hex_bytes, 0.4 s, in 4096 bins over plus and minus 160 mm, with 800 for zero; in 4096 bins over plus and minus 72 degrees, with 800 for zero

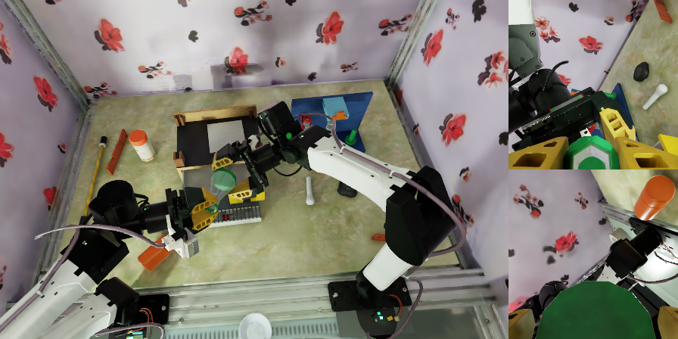R -80 613 348, -89 35 -31, 46 78 -43, 71. L -97 580 266, 95 16 28, -4 92 -38, 27. Camera 841, -2 85 52, 100 2 0

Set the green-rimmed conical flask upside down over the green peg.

800800800800800800CF3800800800800800800FFF
